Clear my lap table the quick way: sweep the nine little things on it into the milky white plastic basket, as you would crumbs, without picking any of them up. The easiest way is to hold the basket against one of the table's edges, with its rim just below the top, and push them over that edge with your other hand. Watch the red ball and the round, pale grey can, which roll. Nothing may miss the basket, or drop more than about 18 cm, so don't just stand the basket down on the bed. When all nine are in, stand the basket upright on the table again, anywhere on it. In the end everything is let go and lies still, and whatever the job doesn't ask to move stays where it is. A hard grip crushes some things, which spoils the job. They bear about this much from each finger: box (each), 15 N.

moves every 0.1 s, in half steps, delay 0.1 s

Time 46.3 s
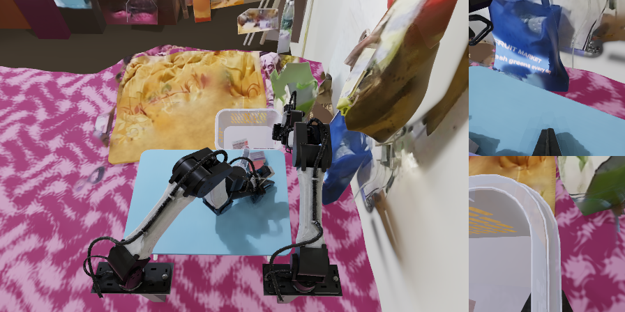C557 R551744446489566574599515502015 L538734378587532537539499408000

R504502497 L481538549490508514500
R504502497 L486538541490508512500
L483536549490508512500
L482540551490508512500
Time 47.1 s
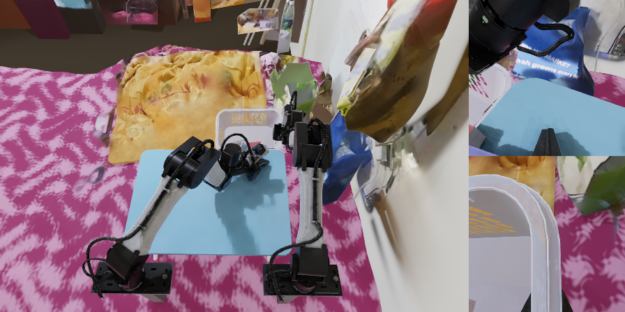C557 R552744446489566574599515502015 L535734400587532537539500408000

L483538547487506510500
L482540551487506510500
L486542539487508510500
L482542543486506512500
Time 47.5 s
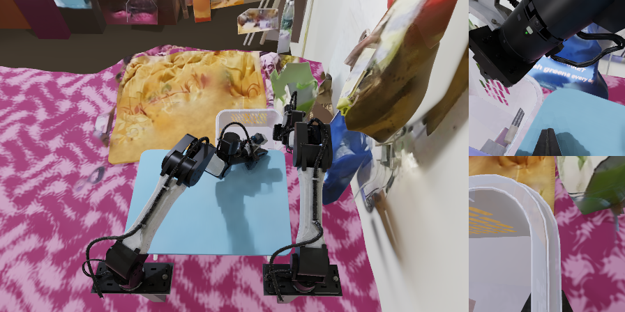C557 R552744445489567573599515502015 L534733412587531537539501408000

L481540547486508512500
L486538539485508510500
L480538544485506510500
L479542548483506511500
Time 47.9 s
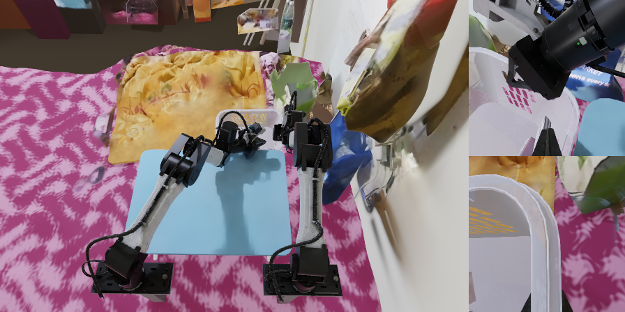C557 R552744445489567573599515502015 L532732423587532537539502408000

L485544537483508511500
L483532511483508511500
L485524484481508511500
L487492472483508509500
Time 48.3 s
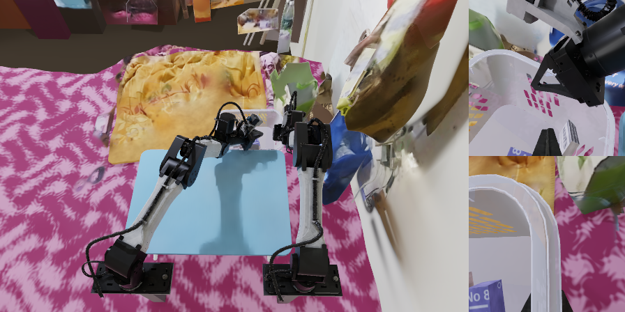C557 R552744445489567573599515502015 L530733432587533537539502408000

L487456470487508508500
L486416472491506505500
L494398487498506502500
L487394482498504502500
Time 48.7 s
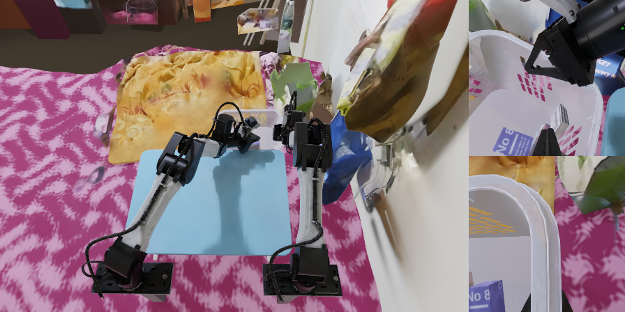C557 R552744445489567573599515502015 L527732428585538535539497408000

L472402474497502505500
L456410462493498507500
L464422475497500507500
L454426477499496508500
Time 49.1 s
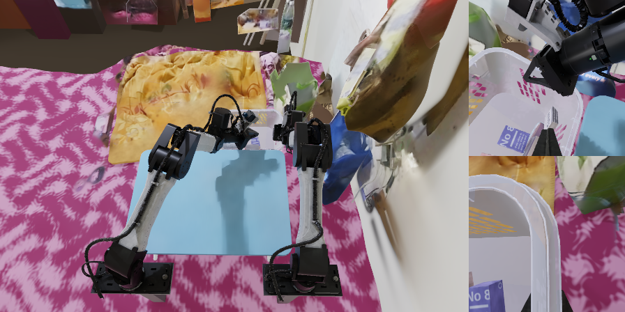C557 R552744445489567573599515502015 L524721424585540535540496408000

L442438468498492510500
L426448453492488515500
L441448471498490512500
L438444477500490514500
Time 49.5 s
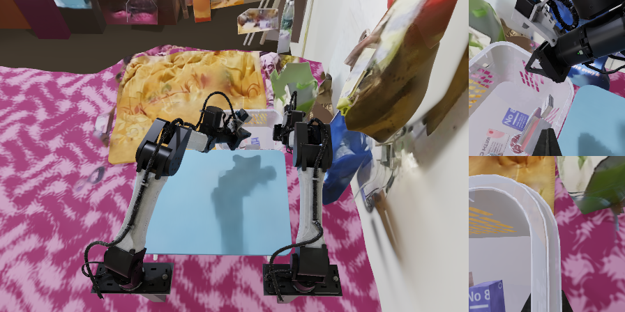C557 R552744445489567573599515502015 L516716418582544537543494410000

L431446474500488514500
L417454460495486517500
L435460470496488515500
L433460472496488513500
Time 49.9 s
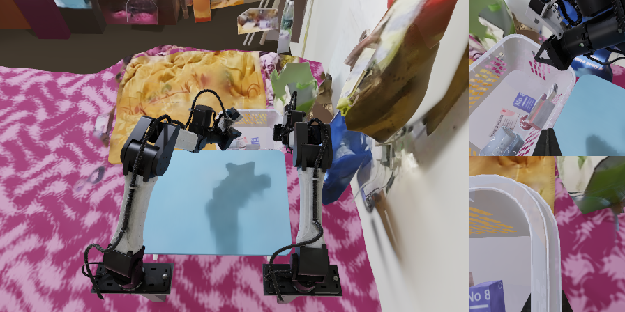C557 R552744445489567573599515502015 L506710415577548541549496413000

L426466467496488513500
L412470457492488513500
L428470469496490511500
L429468473496490511500
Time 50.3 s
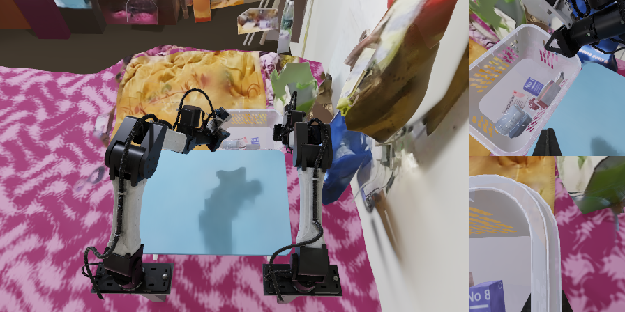C557 R552744445489567573599515501015 L495706411572552546555496417000

L426472467496490511500
L414478457492490511500
L428478465493492509500
L430476466493492509500
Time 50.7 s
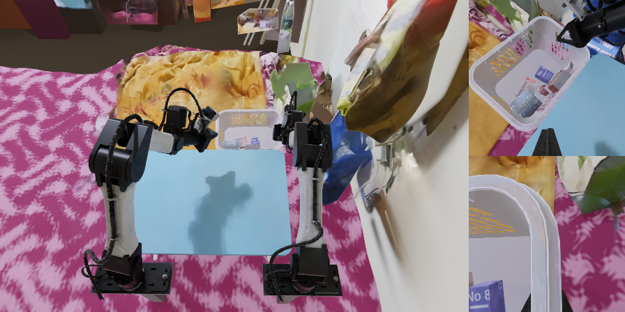C557 R552744445489567573599515501015 L484703409568554550561497421000

L433480462493492509500
L432484456491492509500
L433482460493492509500
L454486467493496507500
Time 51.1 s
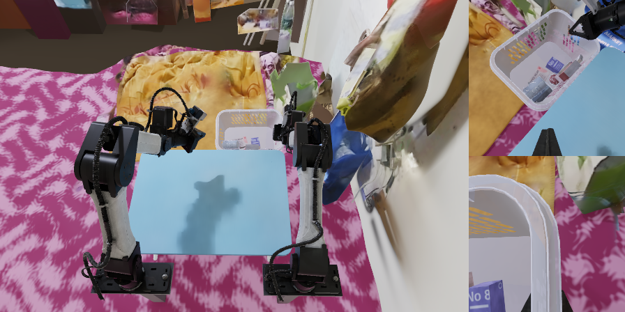C557 R552744445489567573599515501015 L473701407563556554566497425000

L466488465493498507500
L470492466493500507500
L470492464493500505500
L471490468493500505500
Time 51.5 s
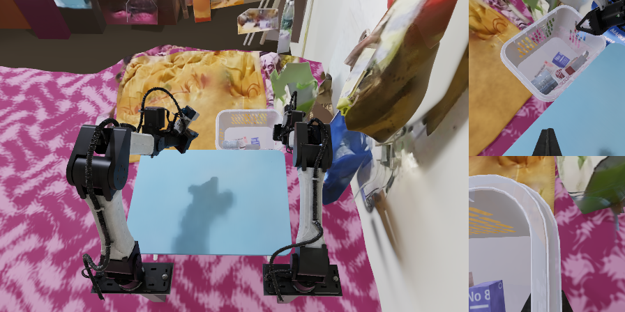C557 R552744445489567573599515501015 L468700406561557555568498427000

L475490467493500505500
L481490467493500505500
L481490467493500505500
L479490467492500503500
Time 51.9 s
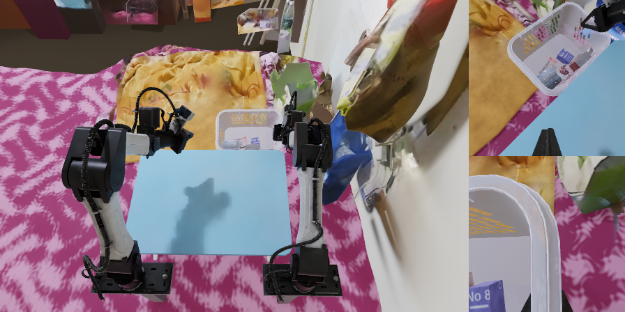C557 R552744445489567573599515501015 L464699405559558556570498428000

L481492469494500503500
L487494470494502503500
L495494470494504503500
L498492474494504503500
